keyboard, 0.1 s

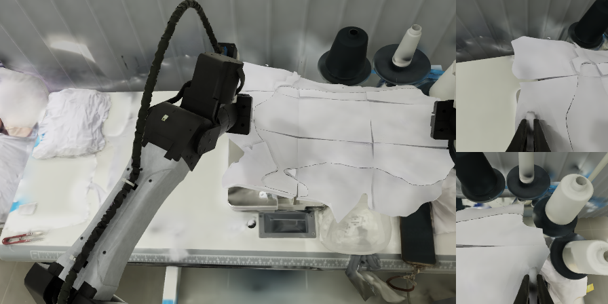R 360 579 395, 10 74 66, 99 -4 -11, 9. L -34 550 420, 20 68 70, 97 -6 -23, 9. Camera 866, -7 86 50, 100 8 0

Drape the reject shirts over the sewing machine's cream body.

R> x9 L> x9
